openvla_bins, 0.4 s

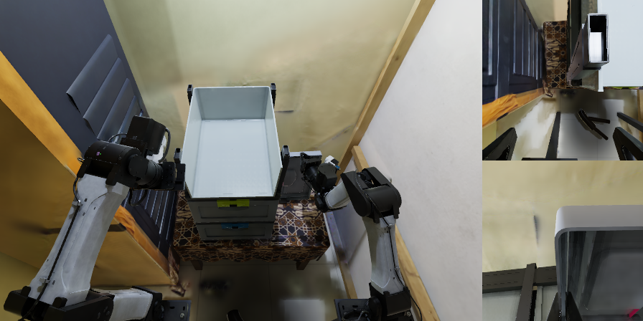R 256 -21 1025, -23 -69 68, 2 70 72, 6. L -207 52 659, -1 20 98, 100 -1 1, 95. Camera 1103, -1 -62 -78

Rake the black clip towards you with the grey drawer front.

140 91 105 108 134 134 0 128 128 128 128 128 128 255
